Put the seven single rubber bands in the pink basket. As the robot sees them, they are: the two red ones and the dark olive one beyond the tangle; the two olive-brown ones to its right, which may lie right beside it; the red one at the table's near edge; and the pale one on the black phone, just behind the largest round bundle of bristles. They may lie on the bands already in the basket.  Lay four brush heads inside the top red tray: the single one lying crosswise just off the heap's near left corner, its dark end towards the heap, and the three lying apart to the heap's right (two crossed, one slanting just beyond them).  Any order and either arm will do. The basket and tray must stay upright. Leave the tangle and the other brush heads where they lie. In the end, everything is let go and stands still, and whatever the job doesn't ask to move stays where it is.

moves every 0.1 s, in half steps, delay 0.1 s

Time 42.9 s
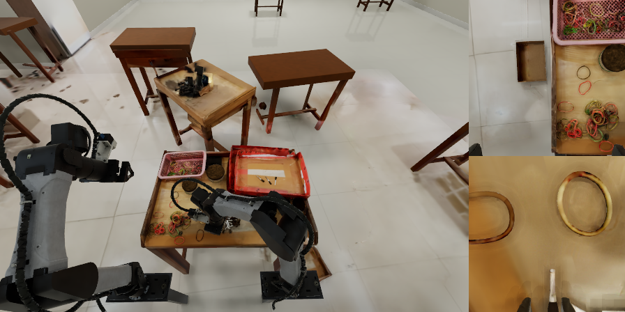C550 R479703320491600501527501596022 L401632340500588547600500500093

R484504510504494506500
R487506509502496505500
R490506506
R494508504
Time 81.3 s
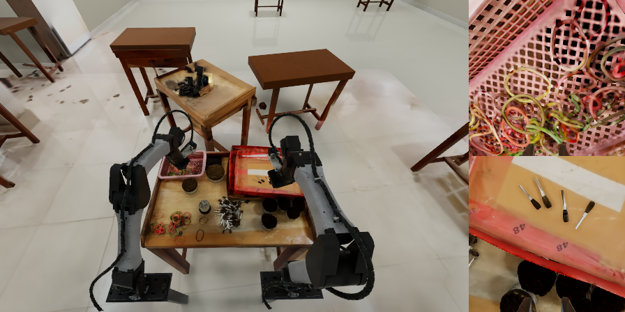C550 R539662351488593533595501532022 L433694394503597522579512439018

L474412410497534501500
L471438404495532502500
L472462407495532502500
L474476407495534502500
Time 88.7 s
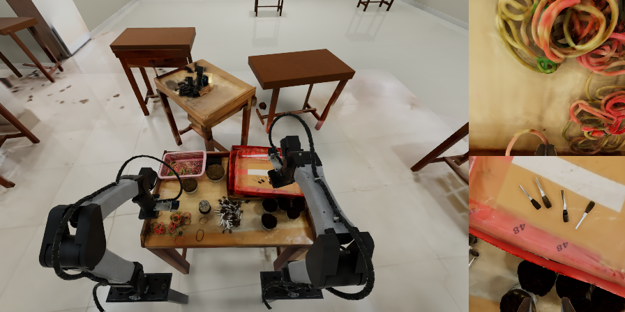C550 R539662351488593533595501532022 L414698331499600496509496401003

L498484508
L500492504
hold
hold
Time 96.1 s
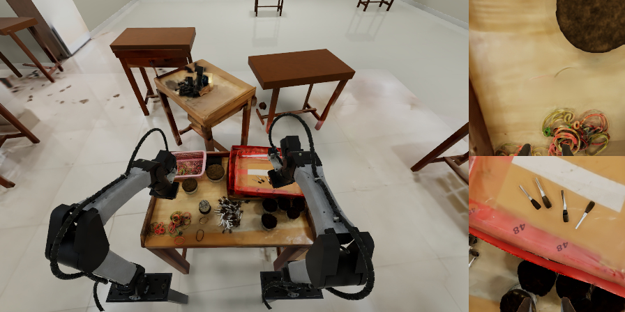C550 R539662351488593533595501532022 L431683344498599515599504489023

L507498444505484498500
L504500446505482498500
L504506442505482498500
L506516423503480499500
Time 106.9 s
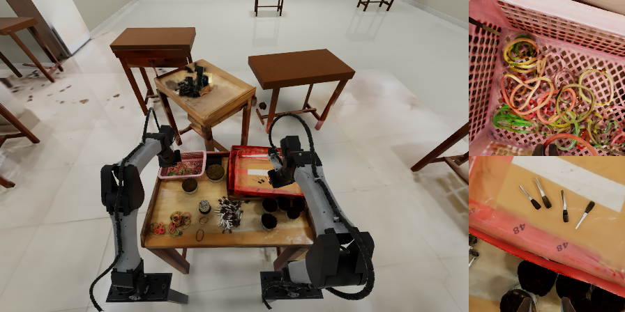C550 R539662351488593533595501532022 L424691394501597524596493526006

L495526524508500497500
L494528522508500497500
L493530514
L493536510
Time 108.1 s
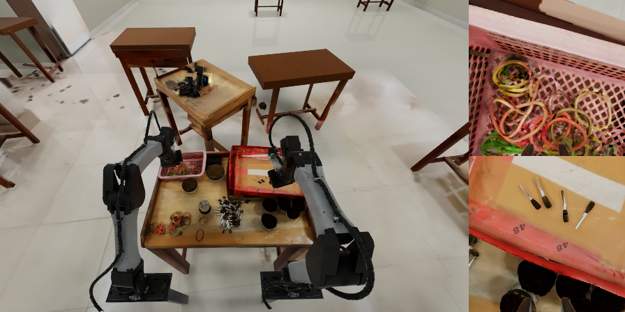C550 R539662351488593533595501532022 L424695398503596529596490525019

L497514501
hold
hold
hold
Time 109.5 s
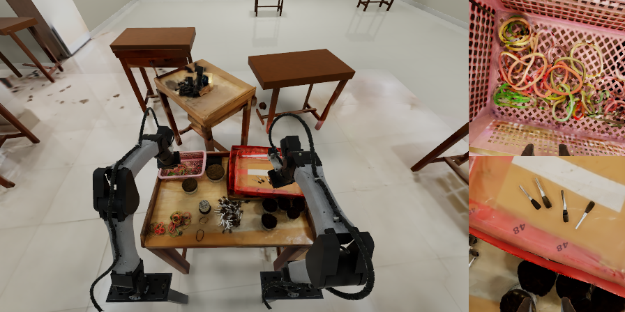C550 R539662351488593533595501532022 L427686386504597524598491518019

L528468438498508504500
L528472433500508504500
L534470414500508504500
L530460443505506503500
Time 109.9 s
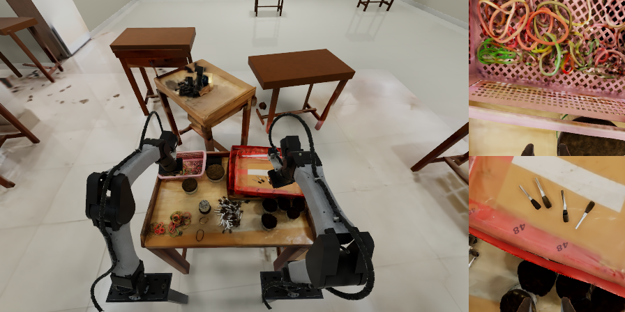C550 R539662351488593533595501532022 L432685375504598519599493513019

L531464450508504502500
L529474445507502503500
L532486424503504504500
L529480445505502503500
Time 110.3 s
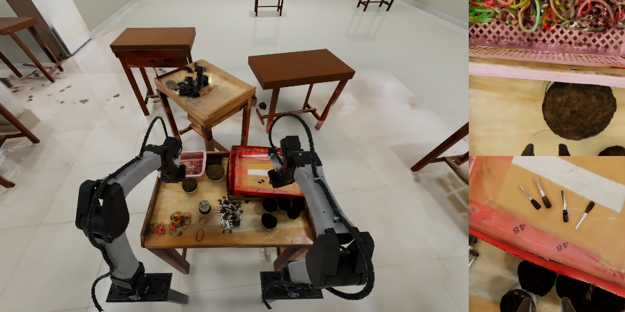C550 R539662351488593533595501532022 L437684364504598518600494507019

L528478451508502502500
L527484449508500502500
L533492432505502503500
L528486451506500501500
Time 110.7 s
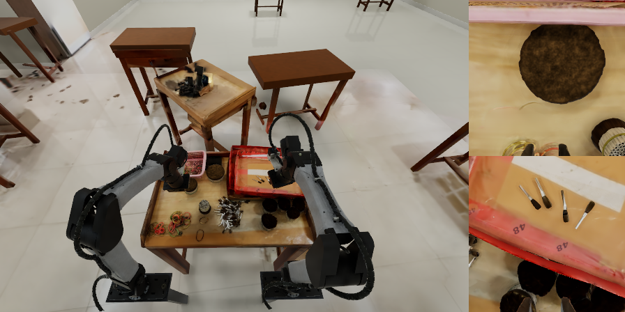C550 R539662351488593533595501532022 L442685354504599516600496502019

L527488453508500502500
L526492450508500502500
L530500432505502503500
L526492450506500501500
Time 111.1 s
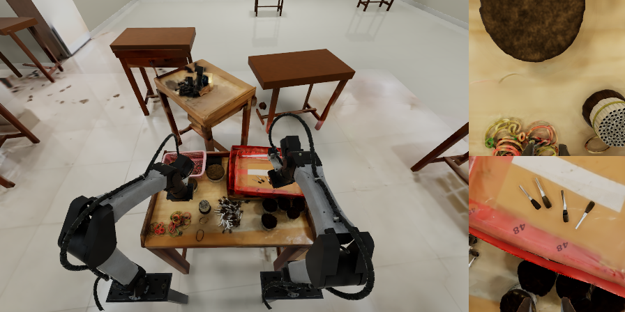C550 R539662351488593533595501532022 L447687344504599515600497498019

L524494454506498501500
L526500450506498501500
L531508435505500503500
L526500450
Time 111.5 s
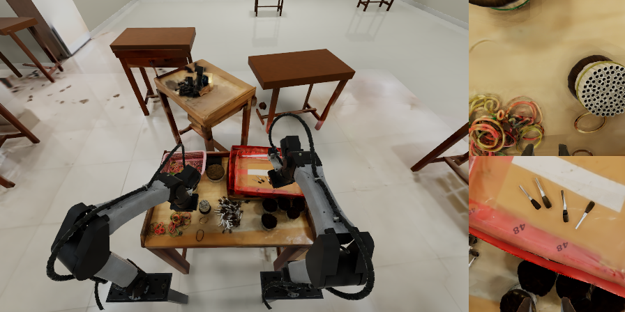C550 R539662351488593533595501532022 L452690334503599514600498493019

L523500456506498501500
L524504454506498501500
L524508450505500503500
L527510449504502502500
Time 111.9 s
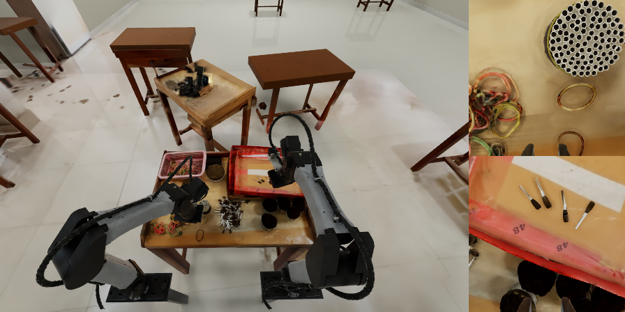C550 R539662351488593533595501532022 L457694324503599512599499489019

L521506461504500500500
L517504470504500500500
L512498479506498501500
L510496483507498499500
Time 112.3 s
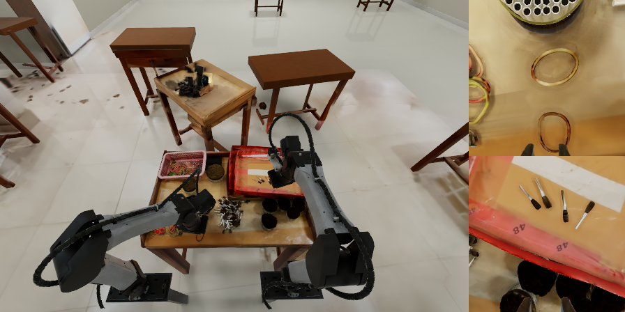C550 R539662351488593533595501532022 L461697316502599510599500484019

L507496486506498501500
L504496487
L505494489504500500500
L502496492
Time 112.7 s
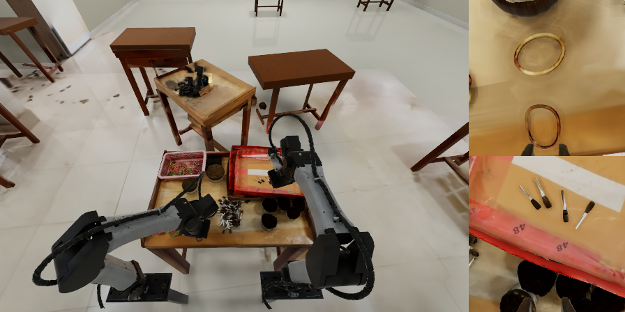C550 R539662351488593533595501532022 L463698314502599510598500482019

L502498492
L503498488504500502500
L503498490
L500496496
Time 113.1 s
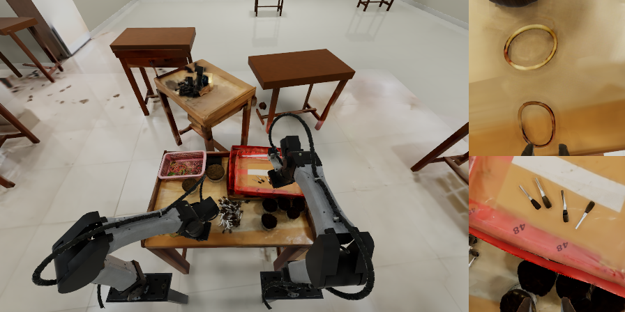C550 R539662351488593533595501532022 L464699312502599510598500480019

L496496498
L496494500
L496494500
L496494500
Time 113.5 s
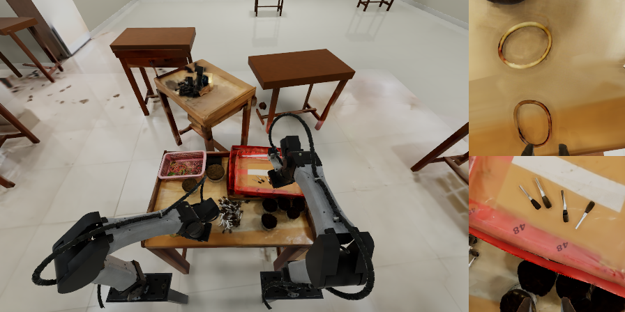C550 R539662351488593533595501532022 L464699312503599511598499480019

L496494500
L496494500
L497494501
L498494499
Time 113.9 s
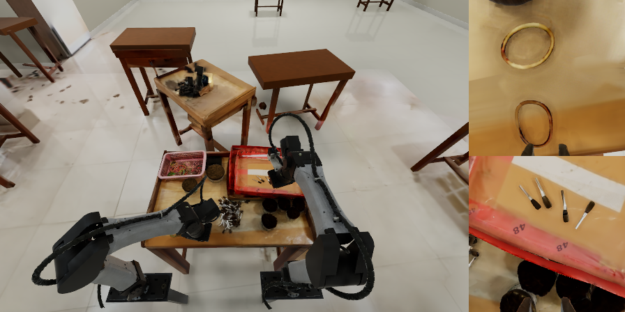C550 R539662351488593533595501532022 L464699312502599512598500481019

L498496499
L500496500
hold
hold
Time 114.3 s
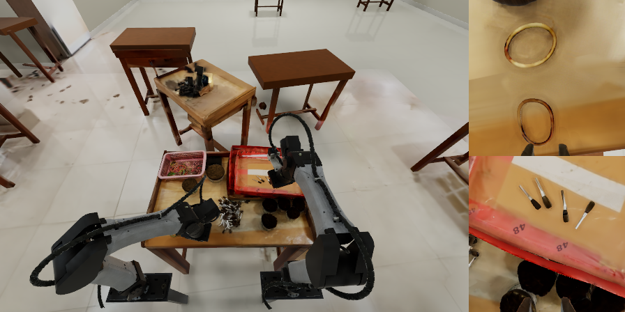C550 R539662351488593533595501532022 L464699312502599512598501482019

hold
L507510503
L510520507500498500500
L512526508
L511534505
L507534503
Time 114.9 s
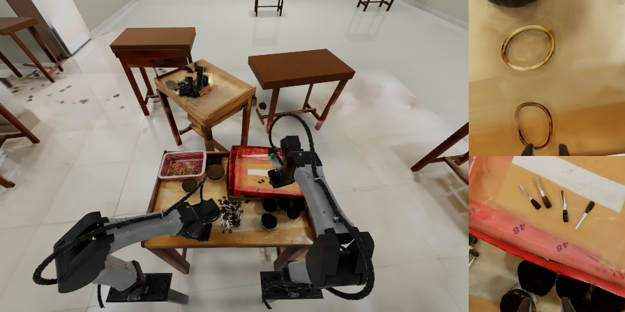C550 R539662351488593533595501532022 L465700312502599512598501482019

L504532502
L504530502
L504528502
L504528502
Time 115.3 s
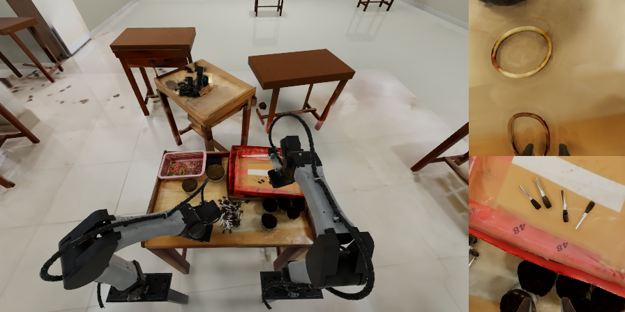C550 R539662351488593533595501532022 L465703312502599512598501482019

L502526501
L502522501
L500518500
L500516500
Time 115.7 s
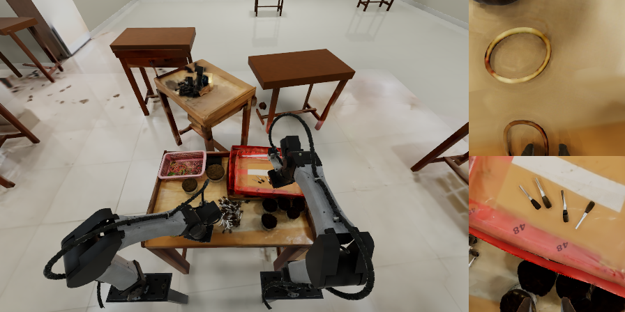C550 R539662351488593533595501532022 L465705313502599513598500482019

L500516500
L500516500497500501495
L500516500497500501495
L500516500497500501492
L500516500497500501494
L501516498497500501495
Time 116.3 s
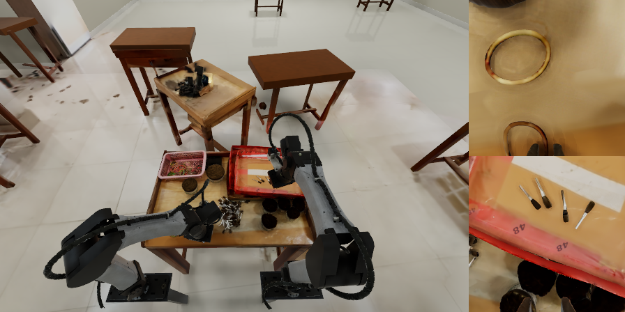C550 R539662351488593533595501532022 L465705313502599513598501482010

L500516496497500501495
L500516496497500501495
L498516495
L501516494
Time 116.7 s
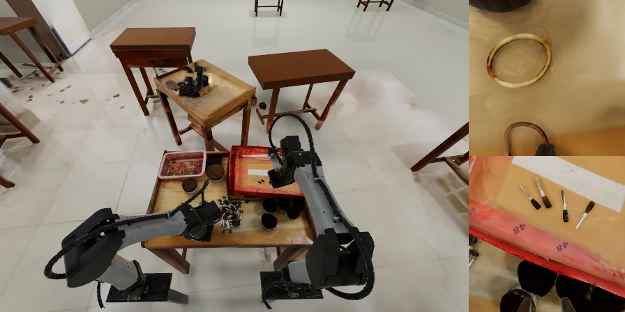C550 R539662351488593533595501532022 L465705313502599514598501482002

L501516494
L501516494
L500498496496500500506
L498480495
L499458493
L501434494
L504436495
L505448498
L502468496
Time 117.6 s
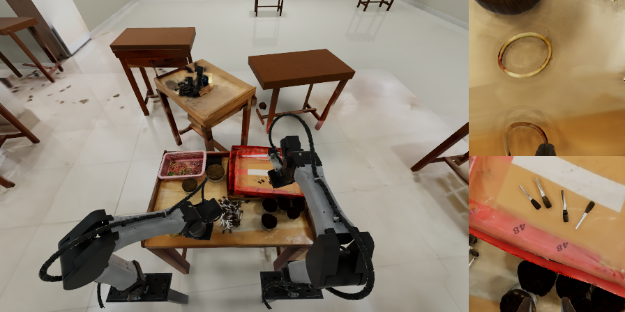C550 R539662351488593533595501532022 L465700313501599513598502482002

L500478496
L505478498
L507478499
L508478502
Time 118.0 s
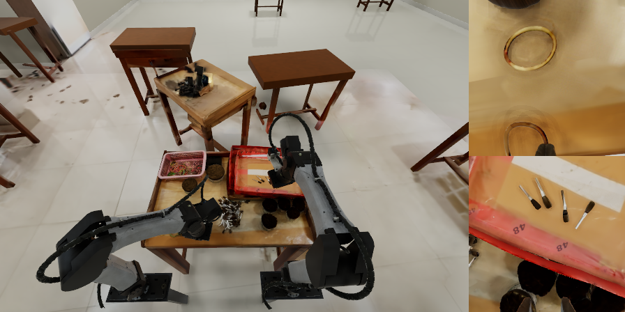C550 R539662351488593533595501532022 L464699312499599512598503482002

L508482502
L504492502
hold
hold
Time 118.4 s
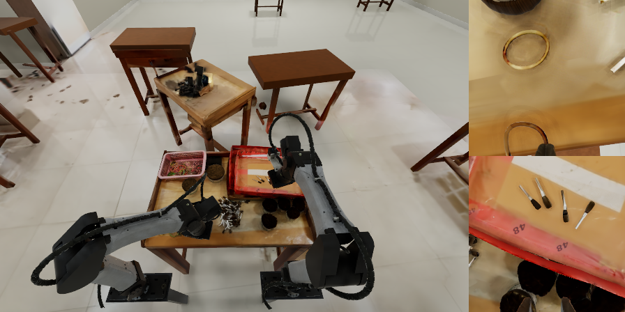C550 R539662351488593533595501532022 L465696313502599512598500482002

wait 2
L495482511
L491462522502500501500
L483440549504500500500
L472428573507502499500
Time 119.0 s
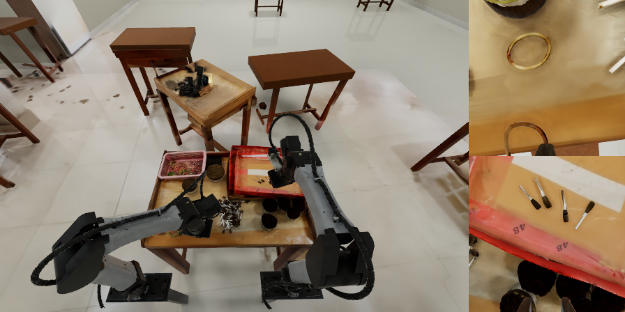C550 R539662351488593533595501532022 L465693314502599512599500483002

L464436580506504501500
L463450573503508504500
L465462568502512505500
L475482543497512505500
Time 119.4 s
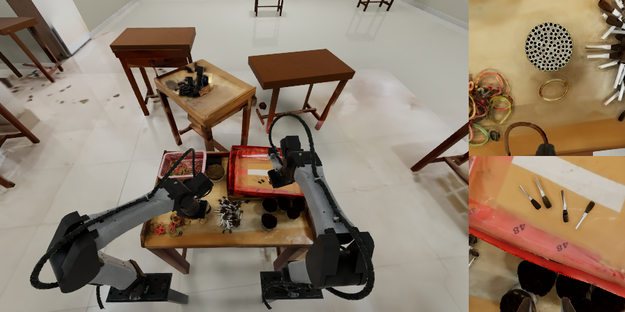C550 R539662351488593533595501532022 L461682328504598518599498487002

L477492547497512507500
L476494555497510507500
L473488574498508504500
L479492558499508502500
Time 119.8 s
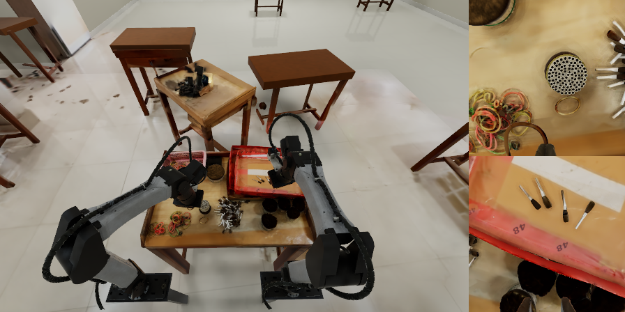C550 R539662351488593533595501532022 L457678337503598518599499486002

L479496557499510502500
L478498560498510504500
L476496577501510503500
L479500561501508503500
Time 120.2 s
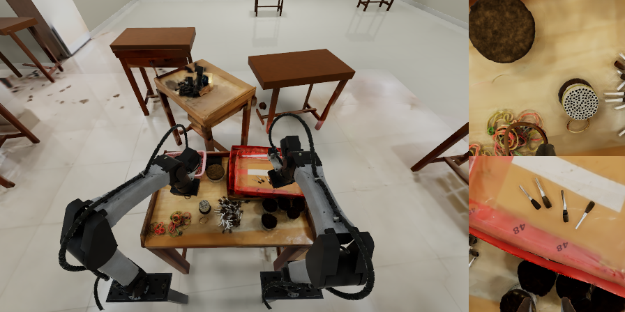C550 R539662351488593533595501532022 L453675348504598519599499486002

L480504559499508502500
L480506564498510504500
L476506582499508502500
L479512563499506502500
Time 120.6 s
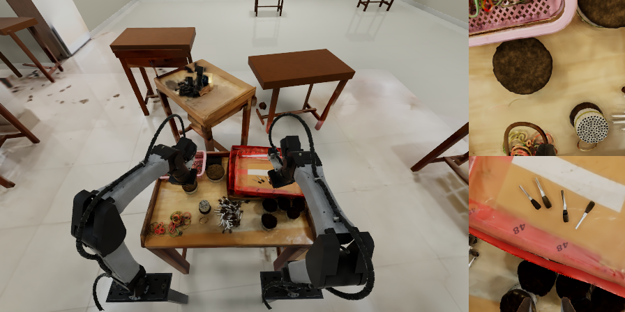C550 R539662351488593533595501532022 L450673358504598521599499485002

L480516559499508502500
L480518564499508502500
L477518584502508501500
L480520566500506500500
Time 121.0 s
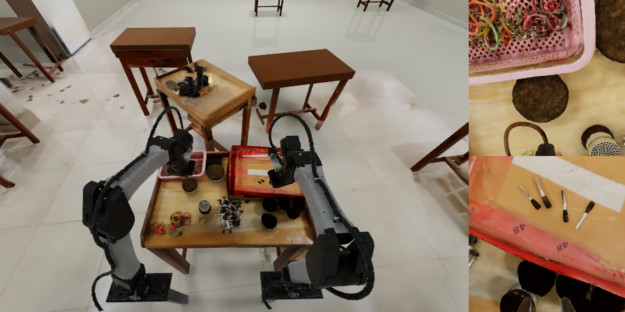C550 R539662351488593533595501532022 L446673369504597522599500485002

L478530560499506502500
L480534564499508502500
L481540582502508501500
L483536563500506500500
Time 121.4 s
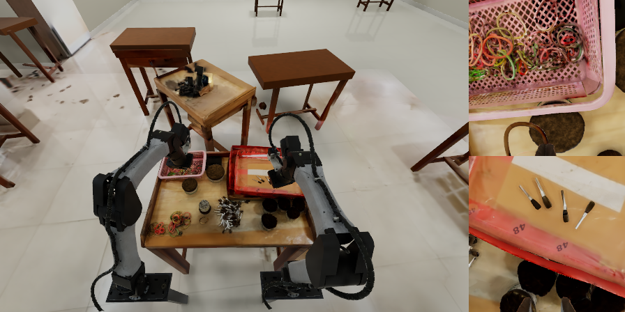C550 R539662351488593533595501532022 L442675380504597524599500485002

L482548556
L487554560502506501500
L488556565503506499500
L487564558503506499500
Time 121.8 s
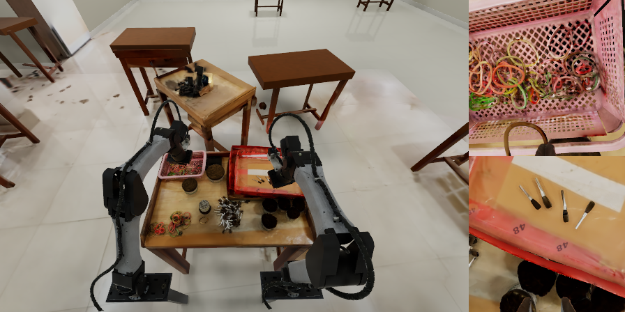C550 R539662351488593533595501532022 L439680388503597524599500485002

L490562548504506500500
L495554542507506499500
L501544536507506499500
L500546529505504498500
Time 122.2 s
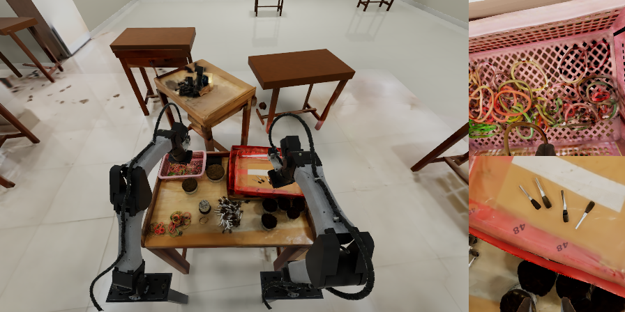C550 R539662351488593533595501532022 L438687394504597525599500484002

L499552521
L497556516
L497556512
L496554509
